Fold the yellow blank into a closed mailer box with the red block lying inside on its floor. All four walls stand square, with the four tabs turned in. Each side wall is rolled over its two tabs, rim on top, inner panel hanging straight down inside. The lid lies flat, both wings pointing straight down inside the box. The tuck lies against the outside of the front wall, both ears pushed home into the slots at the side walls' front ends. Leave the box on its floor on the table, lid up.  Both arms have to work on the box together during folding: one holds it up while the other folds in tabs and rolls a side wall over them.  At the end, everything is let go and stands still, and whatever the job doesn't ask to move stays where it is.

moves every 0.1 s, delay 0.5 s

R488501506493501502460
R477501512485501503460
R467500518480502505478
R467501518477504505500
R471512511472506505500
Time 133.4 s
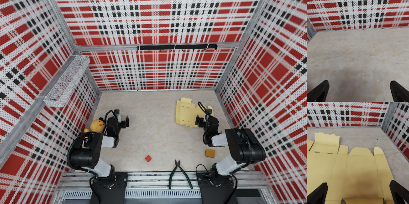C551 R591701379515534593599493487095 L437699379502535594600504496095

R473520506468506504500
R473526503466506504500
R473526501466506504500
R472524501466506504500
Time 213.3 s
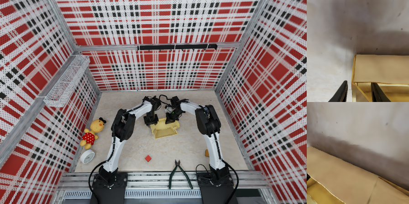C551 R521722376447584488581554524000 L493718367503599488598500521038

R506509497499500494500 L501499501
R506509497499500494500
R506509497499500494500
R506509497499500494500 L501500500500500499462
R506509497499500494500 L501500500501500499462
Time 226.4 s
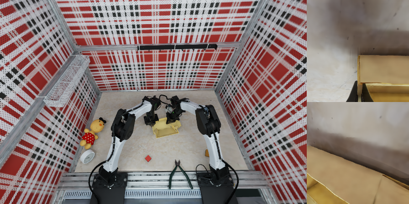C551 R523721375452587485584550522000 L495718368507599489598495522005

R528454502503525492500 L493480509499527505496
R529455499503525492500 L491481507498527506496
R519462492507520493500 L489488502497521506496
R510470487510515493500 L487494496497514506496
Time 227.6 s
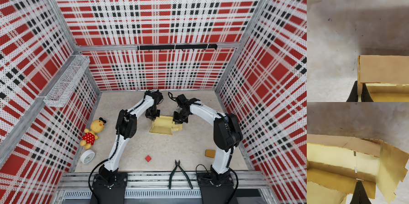C551 R536702364471596506595529486000 L496709374503599489599496485005

R497477504511505500500
R497478506510504501500
R498478507509504502500
R500478508508504502500
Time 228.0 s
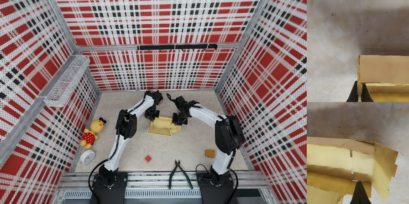C551 R535702361476596511596526486000 L494709373499599488598499483005

R499477508508503503500
R498477508508503503500
R498477507508502503500
R498480506507502503500
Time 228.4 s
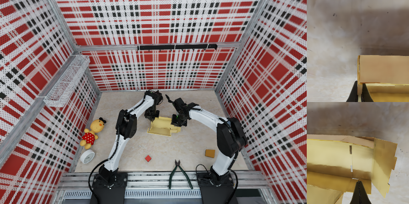C551 R535702360478597514596524485000 L494709373499599488598499482005

R499487505504501502500
R499495503
R499499502
R499500502
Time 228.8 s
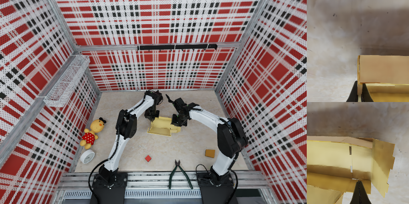C551 R535700361478596518596525484000 L494709373499599488598499482005

R499499502
R499500502
hold
R500502500
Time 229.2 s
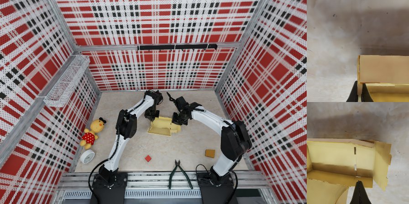C551 R535697362476595521595527484000 L494709373499599488598499482005

R501503499
R501503499
R501503499
R501503499
R501502499
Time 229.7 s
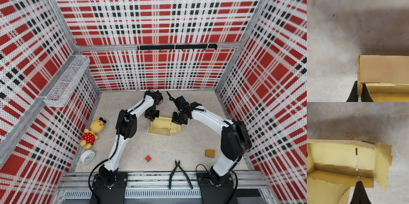C551 R534696362476594522595528485000 L494709373499599488598499482005

hold
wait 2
R503502513495498503500
R506504526490496507500
R508506537486494510500
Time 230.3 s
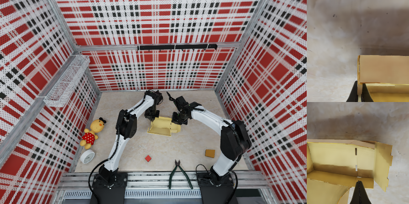C551 R535696362476595521595528484000 L494709373499599488598499482005

R510507535484492512500
R506505528482489513500
R503503521483488513500
R501502510485489511500
R498508495489492507500
R496512487492494505500
